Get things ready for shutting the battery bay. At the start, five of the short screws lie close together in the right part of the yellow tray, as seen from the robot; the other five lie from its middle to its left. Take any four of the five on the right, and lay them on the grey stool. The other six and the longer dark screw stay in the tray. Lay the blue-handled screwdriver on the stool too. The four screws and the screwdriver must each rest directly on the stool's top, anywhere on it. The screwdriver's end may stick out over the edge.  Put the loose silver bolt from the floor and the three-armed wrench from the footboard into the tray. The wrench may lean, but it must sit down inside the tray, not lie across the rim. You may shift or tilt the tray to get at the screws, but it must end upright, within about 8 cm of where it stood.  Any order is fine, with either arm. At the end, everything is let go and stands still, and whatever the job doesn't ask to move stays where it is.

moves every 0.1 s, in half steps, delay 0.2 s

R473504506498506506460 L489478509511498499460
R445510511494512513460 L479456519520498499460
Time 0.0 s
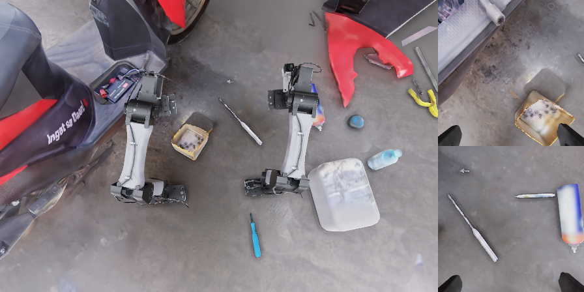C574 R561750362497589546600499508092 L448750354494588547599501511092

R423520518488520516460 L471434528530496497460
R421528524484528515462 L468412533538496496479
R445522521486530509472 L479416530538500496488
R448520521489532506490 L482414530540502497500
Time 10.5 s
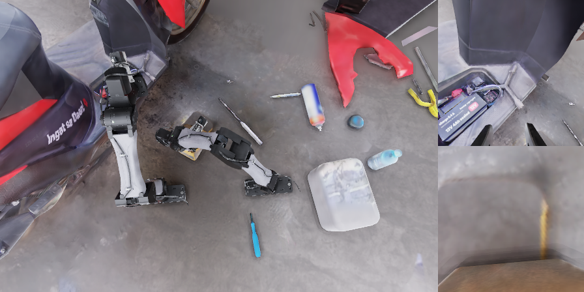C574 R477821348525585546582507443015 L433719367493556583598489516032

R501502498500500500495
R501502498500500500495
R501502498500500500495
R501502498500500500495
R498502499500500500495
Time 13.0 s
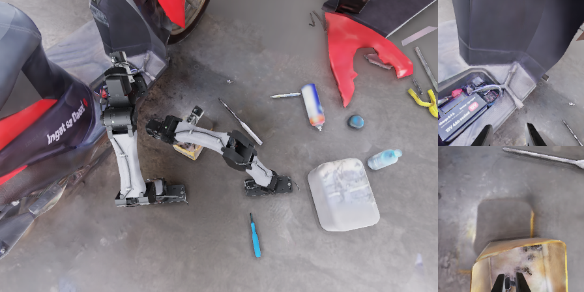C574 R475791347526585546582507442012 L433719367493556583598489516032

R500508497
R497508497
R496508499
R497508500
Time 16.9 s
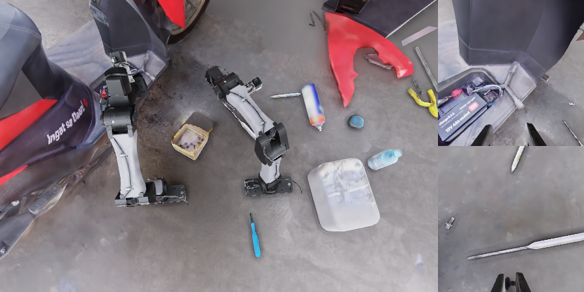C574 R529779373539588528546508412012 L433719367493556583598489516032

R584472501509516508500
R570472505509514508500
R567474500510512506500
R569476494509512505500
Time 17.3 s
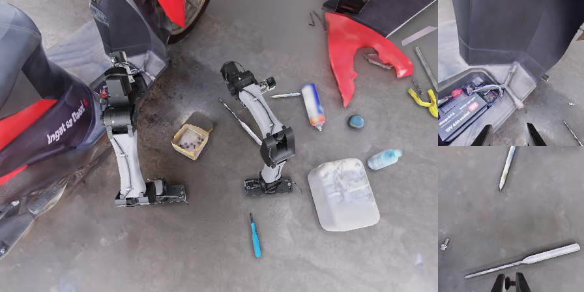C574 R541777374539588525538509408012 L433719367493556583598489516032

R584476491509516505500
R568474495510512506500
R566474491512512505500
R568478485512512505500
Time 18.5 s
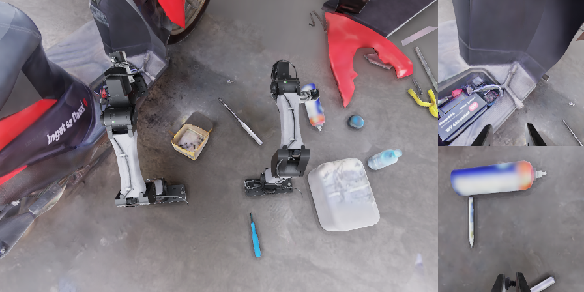C574 R577773362543590513508510401012 L433719367493556583598489516032

R575480459510518498500
R567482463510516498500
R568486458508516497500
R569486457508516497500
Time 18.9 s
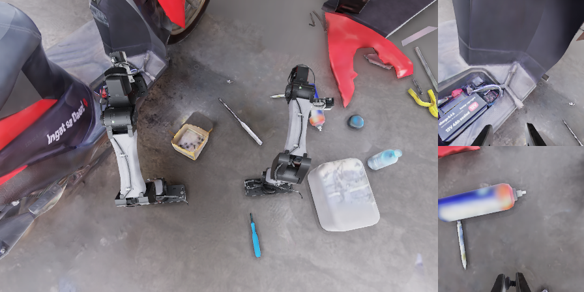C574 R589772355544590507496510401012 L433719367493556583598489516032

R565486459507516495500
R565484456507516495500
R565486453504518495500
R562486453505518494500
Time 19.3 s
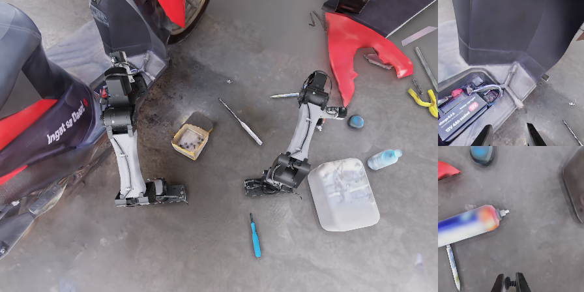C574 R599772347544590501485508402012 L433719367493556583598489516032

R559486448504518495500
R558486442502518494500
R554486444502516494500
R551486438502516494500
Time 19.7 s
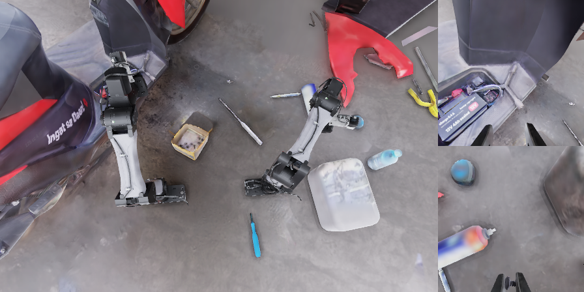C574 R608772338543590493472506404012 L433719367493556583598489516032

R549486434502518494500
R547486437502516494500
R542486433501518493500
R540486429501518493500
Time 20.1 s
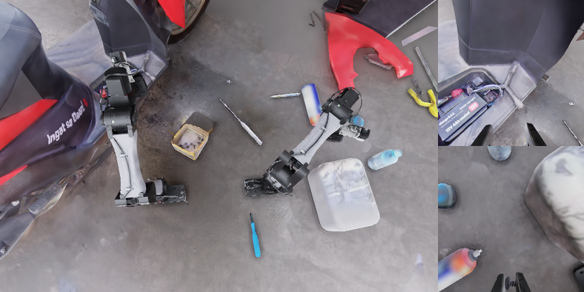C574 R616772328541590485461502408012 L433719367493556583598489516032

R536486431501516493500
R533486425501518493500
R530486423501518493500
R529486427501518493500
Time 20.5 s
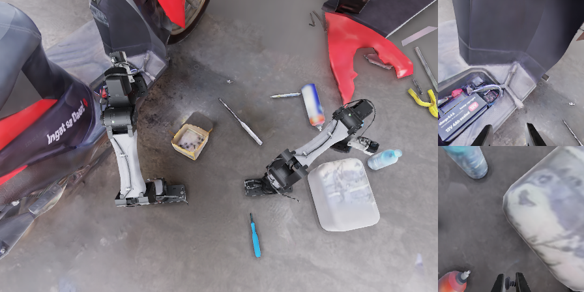C574 R621772317538590478451499413012 L433719367493556582598489516032

R526486424500518494500
R522488426498516493500
R519488429498516493500
R516500442499510492500
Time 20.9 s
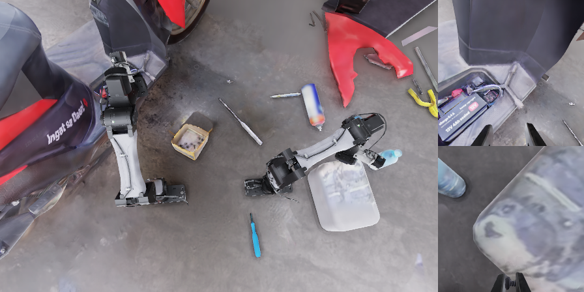C574 R625772304533590471441496420012 L433719367493556582598489516032

R512508455501506490500
R513510464501502490500
R515498476503502487500
R517496486505500485500
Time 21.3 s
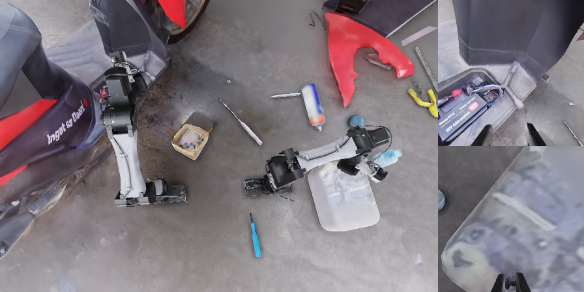C574 R625776296528590467436492423012 L433719367493556582598489516032

R515498489505500485500
R512502489505500485500
R513500488505500485500
R515498489505500485500
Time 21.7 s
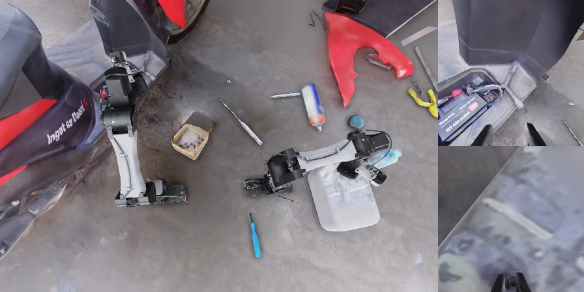C574 R625778294528590467436492424012 L433719367493556582598489516032

R515498489506500484500
R515496492505500485500
R514494493505500485500
R514494493502500489500
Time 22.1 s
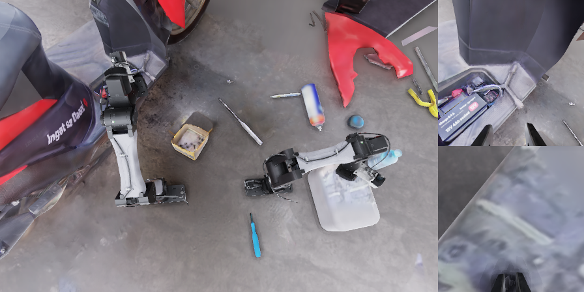C574 R625780293530590468436494423012 L433719367493556582598489516032

R514494493504500490500
R514494493504502490500
R514494493504502490500
R512494495504502490500
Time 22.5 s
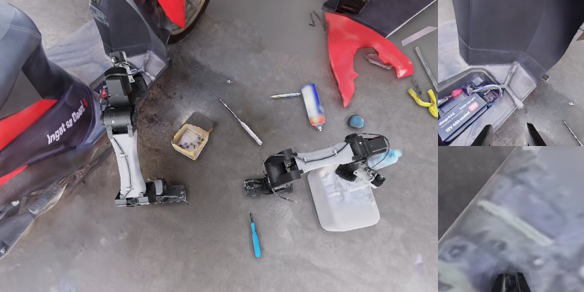C574 R625780293531590468437495423012 L433719367493556582598489516032

R507494498502500491500
R506494500
R503494503
R502496501
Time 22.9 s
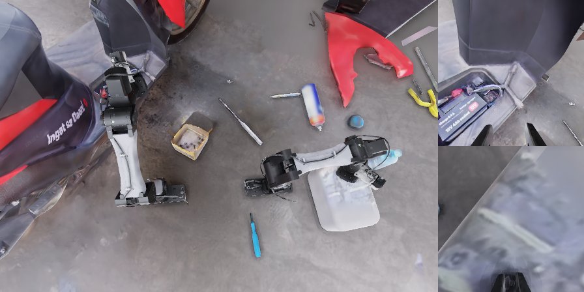C574 R627780292534589469436498423012 L433719367493556582598489516032

R499496502
R497496500
hold
hold
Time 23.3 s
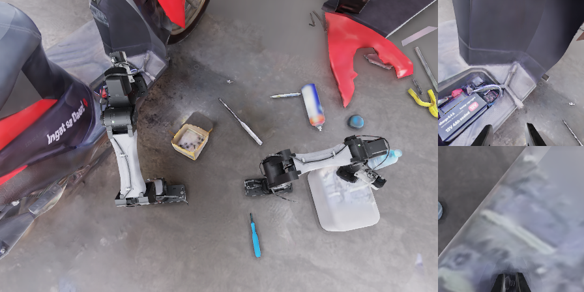C574 R627779292535589469436499423012 L433719367493556582598489516032

hold
hold
hold
R499500502500500503514
R499500502499500502511
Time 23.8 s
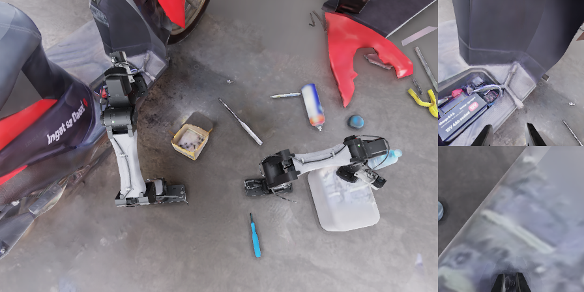C574 R627779292535589469436499423012 L433719367493556582598489516032

R499498502499500502506
hold
hold
hold
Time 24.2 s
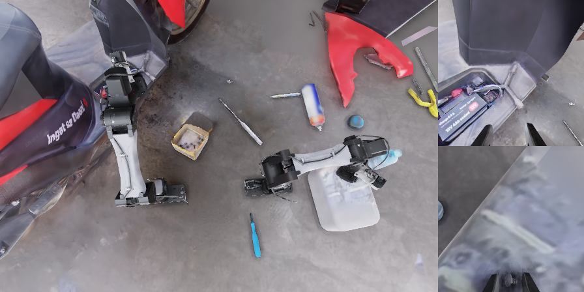C574 R627779292535589470436499423023 L433719367493556582598489516032

R496470502
R493444505
R488432535501494498495
R480442562503486503495
R470476580502482507500
R469498582502482507500
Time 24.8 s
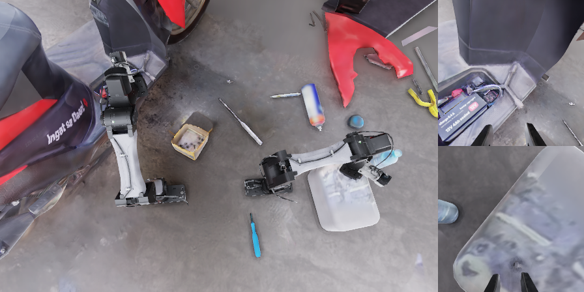C574 R627768297541587473440504420019 L433719367493556582598489516032

R474510570500486506500
R475510568502486504500
R474508573503486503500
R475506568502486501500
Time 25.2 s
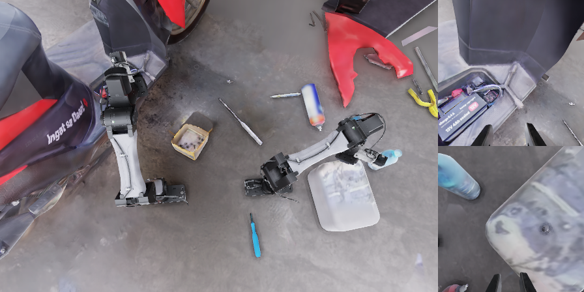C574 R623767310543588481450505414019 L433719367493556582598489516032

R471504570503484500500
R468504570506484500500
R468502565504486498500
R464504566506486500500
